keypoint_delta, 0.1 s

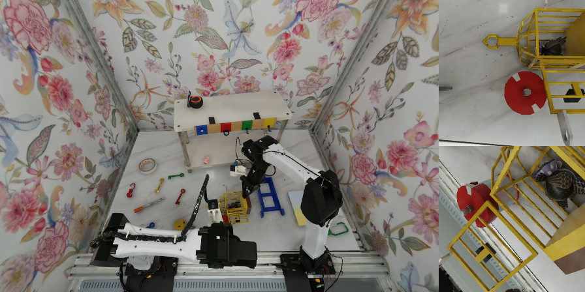R 98 725 334, -35 83 -44, 66 55 52, 0. L -14 684 197, 1 80 60, 99 -8 10, 0. Camera 878, -1 77 64, 100 1 0

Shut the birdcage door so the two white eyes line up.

R514506508470479497470483490 L532508487492490515492489514
